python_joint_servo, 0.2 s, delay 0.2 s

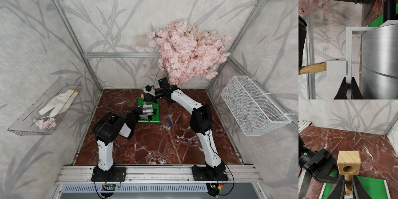R joints 28 137 124 -33 -56 -46, 445 93 201, -5 92 -39, 99 9 8, 10. L joints -23 118 34 79 -3 87, 436 121 113, 93 -35 -8, -8 -1 -100, 8. Camera -54 58 797, 64 0 -77, -1 -100 0
right.servo_j([0.492, 2.387, 2.169, -0.584, -0.983, -0.798])
right.gripper.move(0.010)
left.servo_j([-0.402, 2.060, 0.602, 1.370, -0.054, 1.522])
left.gripper.move(0.008)

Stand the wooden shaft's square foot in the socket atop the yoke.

right.servo_j([0.494, 2.375, 2.132, -0.551, -0.990, -0.779])
right.gripper.move(0.000)
left.servo_j([-0.402, 2.060, 0.602, 1.370, -0.051, 1.522])
left.gripper.move(0.000)
